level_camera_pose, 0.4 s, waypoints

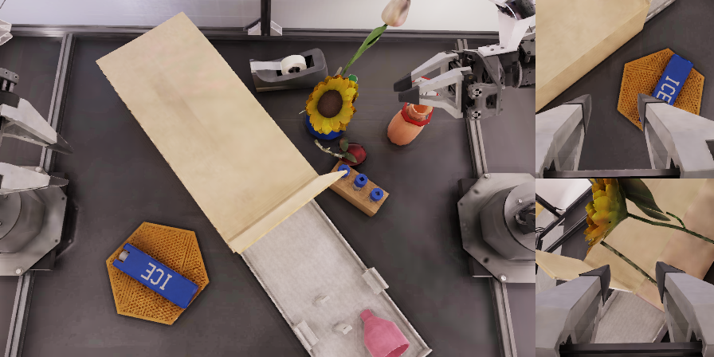R 206 517 290, -97 25 -6, 11 63 77, 32. L -228 431 152, 58 82 0, -1 1 -100, 32. Camera 773, 1 95 30, 100 -1 0
R552629323403525494511563577032 L443608288558582500499501400032

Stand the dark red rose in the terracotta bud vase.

R545649318407536492497514599032
